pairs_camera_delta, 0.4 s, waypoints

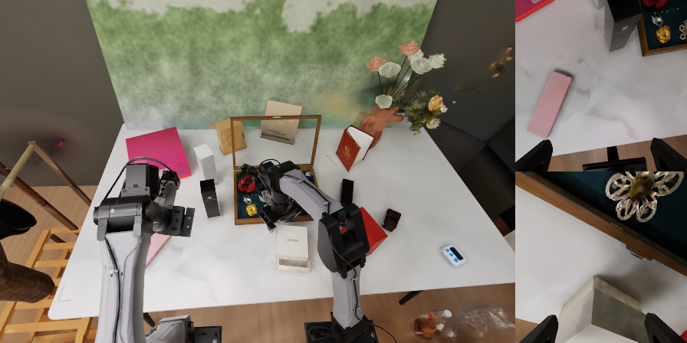R 77 181 867, 4 72 70, 84 -40 37, 78. L -222 128 650, 1 24 97, 100 9 -3, 90. Camera 879, 2 -63 -78

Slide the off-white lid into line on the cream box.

R: position x=+15 y=+25 z=-6 rotation rx=-6.3 ry=+3.6 rz=-3.1 grip=-1 | L: position x=+0 y=+0 z=+0 rotation rx=+0.0 ry=-0.1 rz=+0.0 grip=+1
